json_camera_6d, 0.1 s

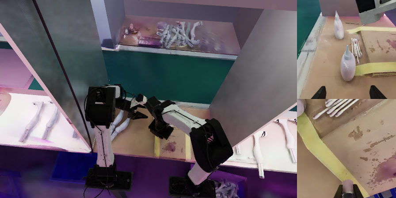R 56 184 908, -2 58 81, 82 48 -32, 15. L -12 69 970, 91 32 27, -11 81 -58, 58. Camera 902, 3 -57 -82
{"right": {"position": [0.056, 0.184, 0.908], "rotation": [0.573, -0.657, 0.490, 0.819, 0.476, -0.319], "gripper": 0.015}, "left": {"position": [-0.012, 0.069, 0.970], "rotation": [0.401, -0.497, -0.769, -0.108, 0.808, -0.579], "gripper": 0.058}}

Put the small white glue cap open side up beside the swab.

{"right": {"position": [0.059, 0.178, 0.893], "rotation": [0.573, -0.660, 0.486, 0.819, 0.480, -0.313], "gripper": 0.009}, "left": {"position": [-0.012, 0.069, 0.970], "rotation": [0.401, -0.497, -0.769, -0.108, 0.808, -0.579], "gripper": 0.057}}
